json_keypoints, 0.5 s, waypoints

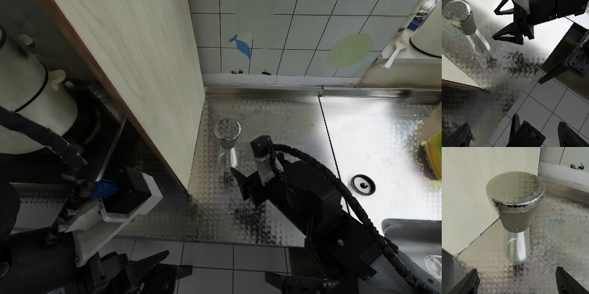R 264 -33 332, 72 55 -41, 61 -79 1, 76. L 91 116 465, 40 -50 -77, -78 -62 1, 82. Camera 61 0 747, 51 7 -86, 8 -100 -3
{"right": {"points": [177.3, -99.4, 382.1, 235.3, 4.8, 332.2, 293.4, -71.3, 332.8]}, "left": {"points": [43.3, 176.7, 556.9, 50.7, 84.4, 464.9, 130.8, 148.2, 464.4]}}

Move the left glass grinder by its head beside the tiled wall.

{"right": {"points": [247.9, -46.6, 361.0, 306.7, 58.1, 313.6, 364.4, -17.5, 313.6]}, "left": {"points": [43.4, 176.5, 556.8, 50.2, 83.9, 464.8, 131.4, 148.5, 464.3]}}
